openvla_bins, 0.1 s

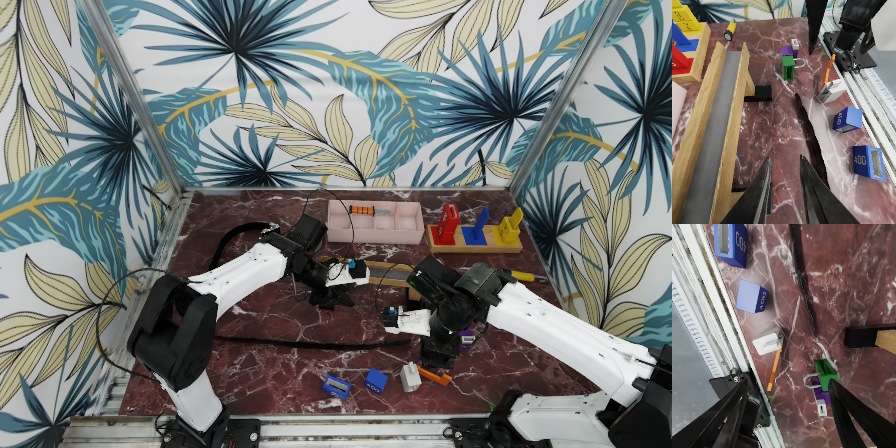R 191 255 730, -15 65 75, 20 -72 66, 79. L 33 169 803, 72 53 45, -16 76 -64, 29. Camera 865, 1 -63 -77

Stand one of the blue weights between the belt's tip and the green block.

122 128 126 127 136 130 216 128 128 128 128 128 128 81
